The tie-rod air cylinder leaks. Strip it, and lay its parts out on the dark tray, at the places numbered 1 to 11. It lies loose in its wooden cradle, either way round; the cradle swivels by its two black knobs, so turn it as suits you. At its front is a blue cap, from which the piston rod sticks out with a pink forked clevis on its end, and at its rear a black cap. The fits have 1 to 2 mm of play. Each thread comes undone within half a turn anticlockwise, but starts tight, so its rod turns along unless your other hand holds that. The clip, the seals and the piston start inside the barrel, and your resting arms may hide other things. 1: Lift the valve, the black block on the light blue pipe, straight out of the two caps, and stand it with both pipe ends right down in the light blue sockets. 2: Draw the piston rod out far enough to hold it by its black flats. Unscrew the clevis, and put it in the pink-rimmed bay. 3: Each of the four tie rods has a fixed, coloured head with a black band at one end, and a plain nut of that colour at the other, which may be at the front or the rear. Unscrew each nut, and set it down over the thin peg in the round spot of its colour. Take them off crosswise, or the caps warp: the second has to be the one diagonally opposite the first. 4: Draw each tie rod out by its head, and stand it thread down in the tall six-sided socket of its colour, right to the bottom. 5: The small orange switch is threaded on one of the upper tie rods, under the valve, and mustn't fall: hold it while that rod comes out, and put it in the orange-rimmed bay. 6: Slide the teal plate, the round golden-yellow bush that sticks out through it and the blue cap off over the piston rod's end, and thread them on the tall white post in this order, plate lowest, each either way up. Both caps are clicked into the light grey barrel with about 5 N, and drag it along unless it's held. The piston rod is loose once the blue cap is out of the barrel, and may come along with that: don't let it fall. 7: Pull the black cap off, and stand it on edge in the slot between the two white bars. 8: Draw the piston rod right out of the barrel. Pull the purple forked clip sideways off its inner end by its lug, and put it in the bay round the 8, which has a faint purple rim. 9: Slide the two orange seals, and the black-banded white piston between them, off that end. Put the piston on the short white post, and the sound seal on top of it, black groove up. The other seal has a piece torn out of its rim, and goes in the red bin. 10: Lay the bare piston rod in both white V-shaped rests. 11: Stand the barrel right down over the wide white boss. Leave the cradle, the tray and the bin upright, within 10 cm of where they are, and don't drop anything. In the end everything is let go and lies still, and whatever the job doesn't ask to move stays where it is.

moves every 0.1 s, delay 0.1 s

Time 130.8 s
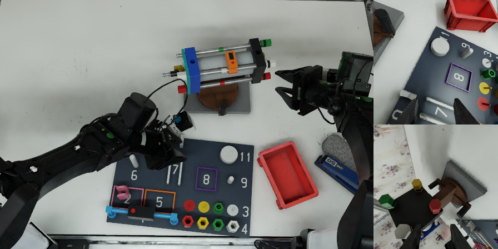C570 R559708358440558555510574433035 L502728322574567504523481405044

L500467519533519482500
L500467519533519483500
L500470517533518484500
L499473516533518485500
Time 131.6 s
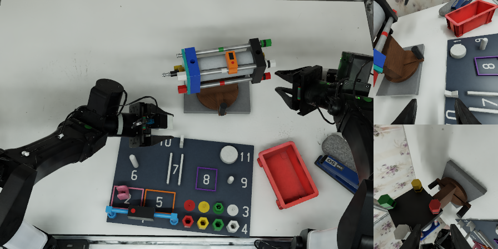C570 R558708358440558555510574433035 L495723335588546513500528404046

L497477513534515489500
L497478511534514490500
L498478511534514491500
L498478510534513491500
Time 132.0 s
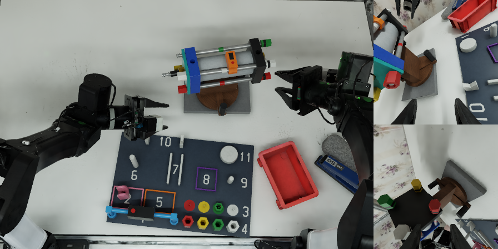C570 R558708358440558555510574433035 L492721341592537516494552415046

L498478510535513492500
L498478509535512492500
L498479508535511493500
L499479507535511494500
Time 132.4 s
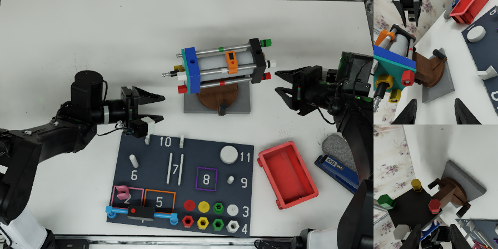C570 R558708358440558555510574433035 L490720346594528518491574433046

L500480506535510495500
L500480506535510495500
L501480506535509495500
L501480506536509496500
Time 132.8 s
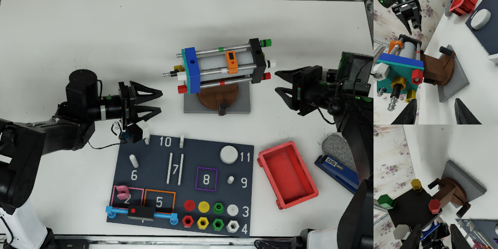C570 R558708358440558555510574433035 L488719349596520519490589456046

L503479506536509496500
L504478505537508497500
L506478505536508497500
L507478503536507497500
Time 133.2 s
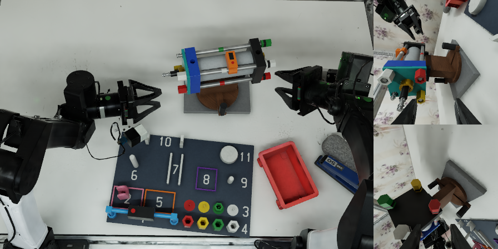C570 R558708358440558555510574433035 L488719351597513519490598482046

L508479504535506497500
L509480503534505498500
L509480502531505498500
L509480501528505498500
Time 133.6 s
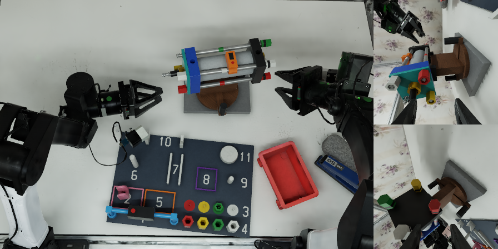C570 R558708358440558555510574433035 L489718353598507520491599509046

L508482500521504498500
L507484498515504498500
L507485497511504498500
L507487497508504498500
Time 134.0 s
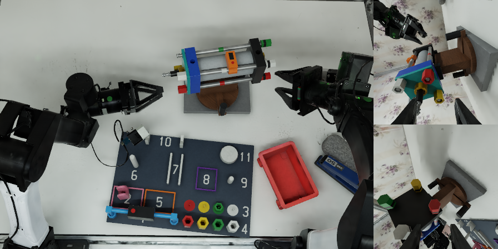C570 R558708358440558555510574433035 L489716354598504520492597524046

L506488497507504499500
L506488497506504499500
L505489497505503499500
L503492497503502499500
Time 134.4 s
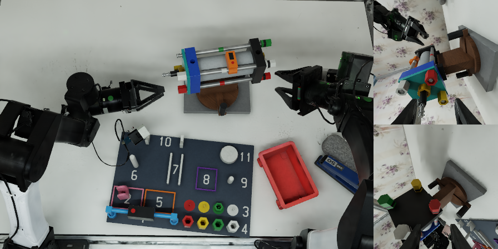C570 R558708358440558555510574433035 L490715354598503519492596528046

L502494498
L500495499
L500496500
L500496500
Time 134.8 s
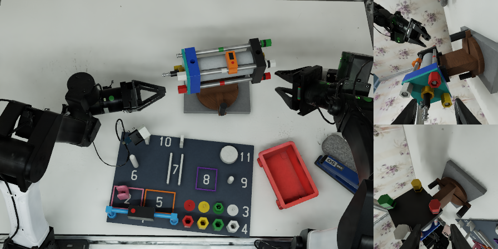C570 R558708358440558555510574433035 L491714353599501517493595530046

L500497501
L500497501
L500497501
L500497500
L500497500
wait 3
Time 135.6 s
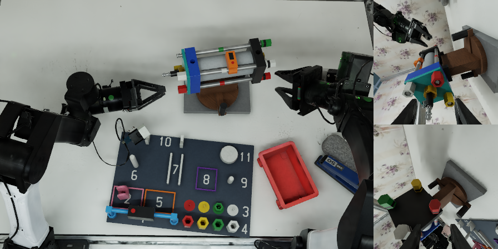C570 R558708358440558555510574433035 L491713353599501517494595531046

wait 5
R500501500502502499500
R499502501504504497500
R498503502506505496500
R497503501506506496500
R498499502508507495500
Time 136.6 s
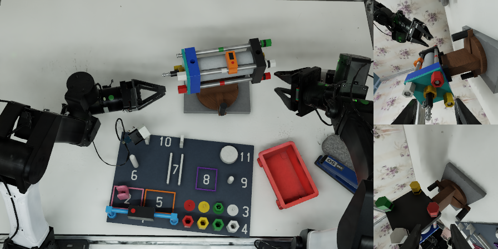C570 R558710358442558557510575434035 L491713353599501517494595530046

R500497504509508495500
R500497504510509495500
R500498504510509495500
R498499507508507497500 L504501501502501500500
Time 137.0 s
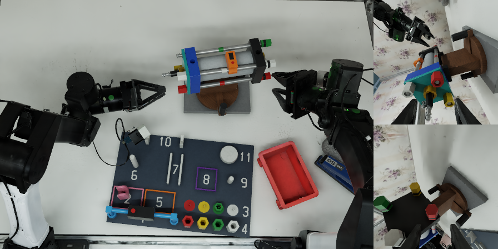C570 R557711359448557563511578438035 L491713353599501517494595530046

R497500511506506498500 L508502501504501501500
R498498510505504499500 L511502502506501501500
R499501506503504499500 L513503504508500501500
R501503503501503500500 L512505505509499502500
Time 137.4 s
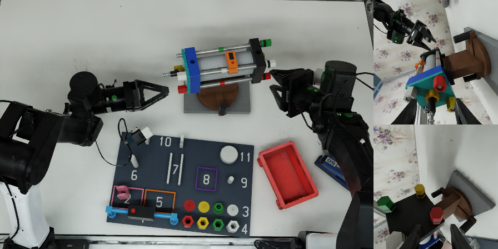C570 R556710361451555568511581442035 L494712352599501515494594533046

R500504501 L512508506509499502500
R500504500 L508510506506499502500
R500504500 L504511505503499502500
R498506501 L500511505
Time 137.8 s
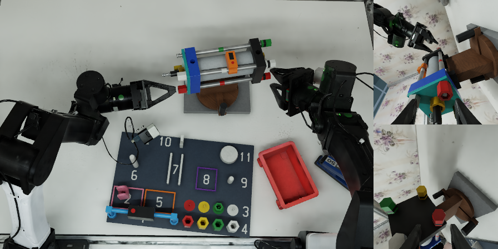C570 R556710361452554569510581443035 L497711352599500515494591540046

R497507503 L500510504
R496506505 L500510504
R496506506 L500509504
R496504506 L502508503
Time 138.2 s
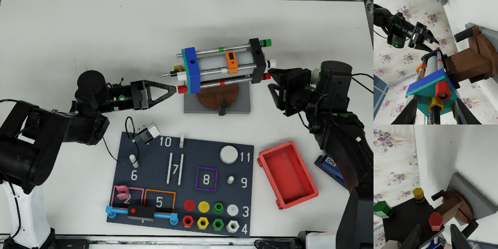C570 R555712362453555569510581442035 L497712353599500515493591541046

R496503507 L505506503
R496502507 L508503502
R496502508 L510501502
R496501509 L510501502
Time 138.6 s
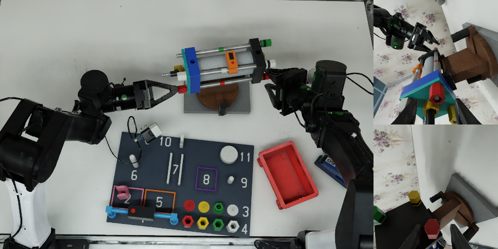C570 R554714364453556568509580441035 L499713354599501516493591541046

R496500510 L509501502
R498497508 L506502502
R499494507 L503503501
R500493506 L501503500
